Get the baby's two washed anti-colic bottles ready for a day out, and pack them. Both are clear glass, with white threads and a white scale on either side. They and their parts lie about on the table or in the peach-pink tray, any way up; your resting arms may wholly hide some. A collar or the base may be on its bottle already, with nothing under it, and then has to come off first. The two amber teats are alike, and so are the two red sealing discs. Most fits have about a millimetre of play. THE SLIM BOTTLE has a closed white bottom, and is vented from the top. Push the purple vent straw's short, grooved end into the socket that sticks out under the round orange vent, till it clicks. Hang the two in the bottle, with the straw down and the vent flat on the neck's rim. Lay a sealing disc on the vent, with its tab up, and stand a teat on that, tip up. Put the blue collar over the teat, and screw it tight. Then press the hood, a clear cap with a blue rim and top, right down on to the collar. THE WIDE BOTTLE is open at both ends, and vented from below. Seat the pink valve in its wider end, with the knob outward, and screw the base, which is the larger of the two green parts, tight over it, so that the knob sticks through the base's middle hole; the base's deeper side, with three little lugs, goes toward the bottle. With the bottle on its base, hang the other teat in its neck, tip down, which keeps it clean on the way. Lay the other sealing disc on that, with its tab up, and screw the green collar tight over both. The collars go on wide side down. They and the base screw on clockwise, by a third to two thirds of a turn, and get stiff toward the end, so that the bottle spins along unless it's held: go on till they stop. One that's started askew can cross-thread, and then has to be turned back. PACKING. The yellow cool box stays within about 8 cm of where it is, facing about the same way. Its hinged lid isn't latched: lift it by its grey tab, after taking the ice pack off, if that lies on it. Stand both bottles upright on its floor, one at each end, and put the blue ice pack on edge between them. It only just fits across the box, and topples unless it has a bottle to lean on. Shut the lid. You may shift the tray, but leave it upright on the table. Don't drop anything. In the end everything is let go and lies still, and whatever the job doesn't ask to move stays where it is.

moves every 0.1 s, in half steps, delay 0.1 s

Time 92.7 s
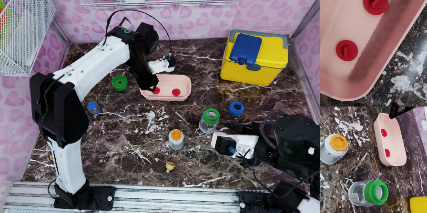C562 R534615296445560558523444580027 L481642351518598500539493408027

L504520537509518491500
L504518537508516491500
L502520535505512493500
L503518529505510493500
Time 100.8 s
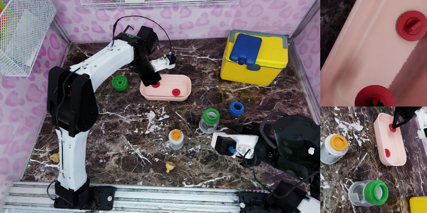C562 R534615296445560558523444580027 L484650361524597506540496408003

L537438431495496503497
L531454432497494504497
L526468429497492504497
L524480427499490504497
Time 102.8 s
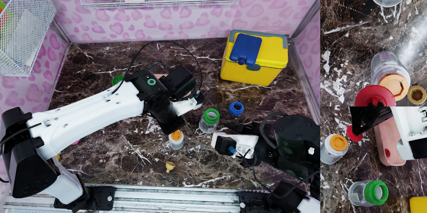C562 R534615296445560558523444580027 L501635309521598503544494410003

L507496497507496497497
L507496497507496497497
L507496497507496497497
L507496495507496497497
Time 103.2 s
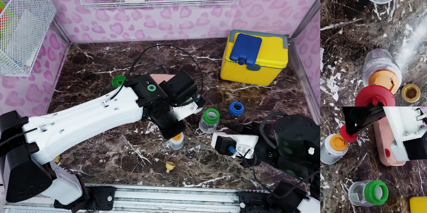C562 R534615296445560558523444580027 L501635306521598504544494411003

L506496501507496497497
L507496505507496497497
L506496511507496497497
L506498513507496497497
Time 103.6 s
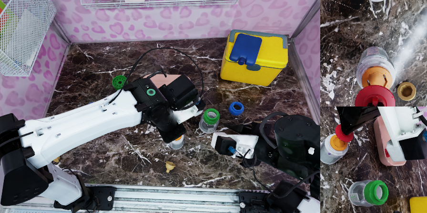C562 R534615296445560558523444580027 L501635304521598504545494411003

L506498513507498497497
L506496513507498497497
L506496511
L505496509
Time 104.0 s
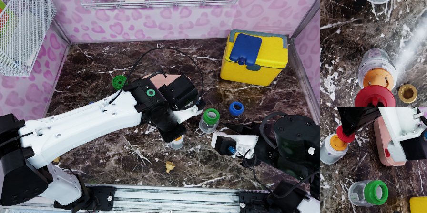C562 R534615296445560558523444580027 L502635304522597506545495411003

L503498505
hold
hold
hold
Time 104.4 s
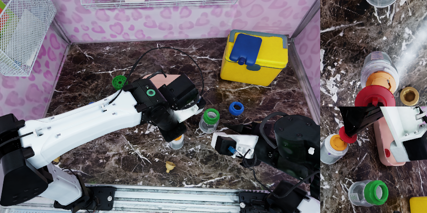C562 R534615296445560558523444580027 L502635305522597507546496411003

hold
L500508498
L501514494498500502497
L501516494
L501520492
L501524492
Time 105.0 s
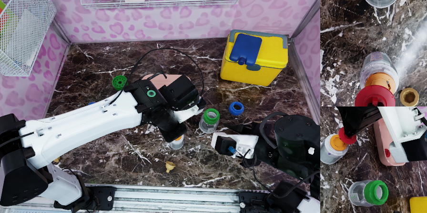C562 R534615296445560558523444580027 L502636305523597508546496411003

L501528492
L501522494
L503518494497500504497
L503518494
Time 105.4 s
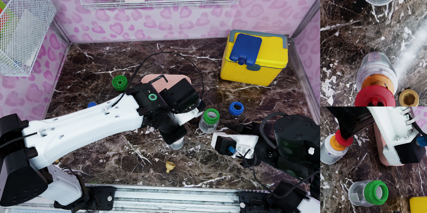C562 R534615296445560558523444580027 L502638304523597507546496411003

L501518496
L500516498
L498518498
L498518498
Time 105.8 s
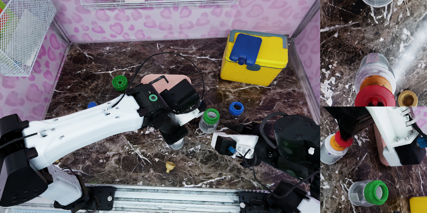C562 R534615296445560558523444580027 L503638304523597507546496411003

L498518498
L496518497
L496516497
L498512498
L500506498
hold
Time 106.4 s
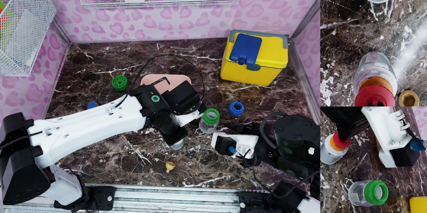C562 R534615296445560558523444580027 L502640304521598506546496411003

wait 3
L500504500
L500510500
L500512502
L500512502
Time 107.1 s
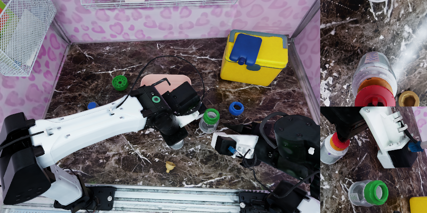C562 R534615296445560558523444580027 L502641303521598506546496411003

L502514502
L502514502
L502512502
L502508502
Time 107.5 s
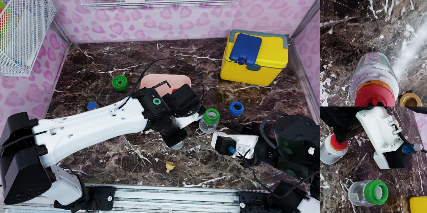C562 R534615296445560558523444580027 L502643303521598506546496411003

L502506502
L500506500
L498506500
L498506500
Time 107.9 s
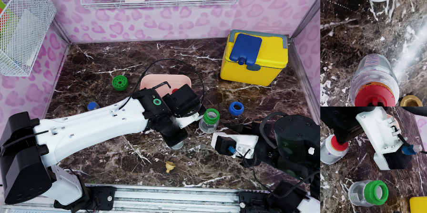C562 R534615296445560558523444580027 L503643304521597507546496411003

L498506500
L498506500
L500500500
hold
L500498500
hold
L500498500500500500516
L500498500500500500516
L500498500500500500512
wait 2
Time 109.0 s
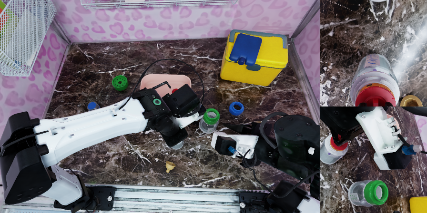C562 R534615296445560558523444580027 L503643304521597507546496411018

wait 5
R486508498497490491532 L492474499
R475514494495480483532 L484450497
R465520490492470476517 L467428503500492500500
R460522485490462472500 L454412509500488498500
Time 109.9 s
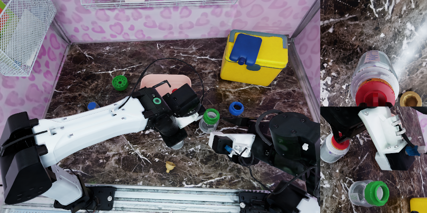C562 R533616297446564555518445581058 L502642303520598506546496411018

R471518481493470481500 L456426509500488498500
R471516477493468481500 L445434517500484500500
R472520475491466478500 L434442520500480502500
R471514477491468480500 L434446520500478502500
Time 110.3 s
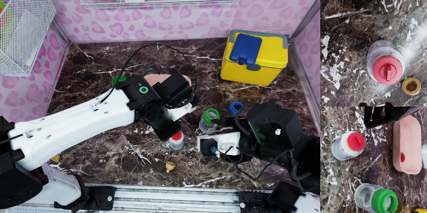C562 R528620296448572545500447585059 L496633305519598506552496415018

R471516477491466480500 L427440525500476500500
R472524475489466478500 L425438528502474500500
R474526473489466478500 L422442530500474500500
R472520473489464478500 L418444529500472502500
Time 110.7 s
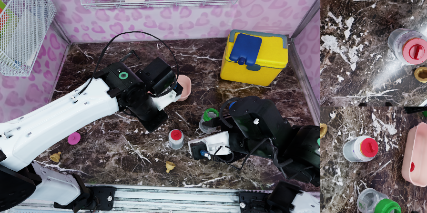C562 R523622296451579535483451586059 L486627310516598507563496422018

R472524473490464476500 L419444527500472502500
R472524473487466478500 L423448524500474502500
R470534471486462473500 L423448522502476502500
R469540469484458471500 L424448520502476502500
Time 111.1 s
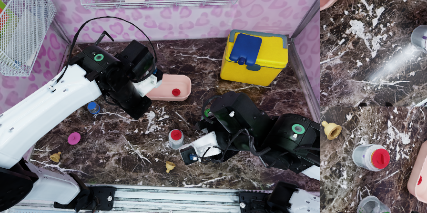C562 R517625295455586526466457583059 L474621317513599508574496433018

R465552466485454467500 L437454514502480502500
R465558464483452467500 L448458508502486500500
R467562464483452467500 L468468499502494500500
R469562467483452467500 L481474495
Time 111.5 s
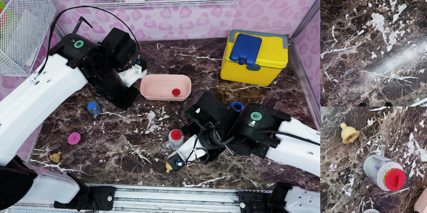C562 R510632293465593513444468577059 L466617320510599509581497442018

R469562465483452465500 L489478494
R474560463481454467500 L491480494
R487544468484464473500 L492480497
R495540469486468475500 L492480497
